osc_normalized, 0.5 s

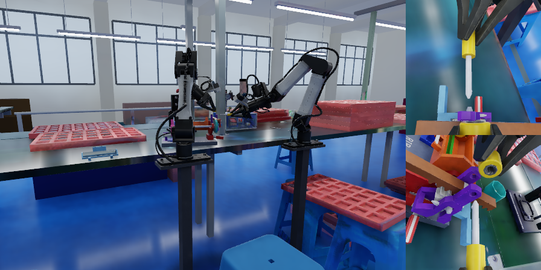R 286 -82 148, 53 76 -38, 75 -22 62, 13. L 316 19 176, -28 -66 -69, -95 27 13, 21. Camera -882 649 288, 89 -42 -18, -43 -90 0

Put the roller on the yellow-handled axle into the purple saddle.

[0.016, 0.020, -0.013, 0.008, 0.046, -0.005, 1.00, 0.021, -0.015, -0.038, -0.013, -0.001, -0.001, 1.00]
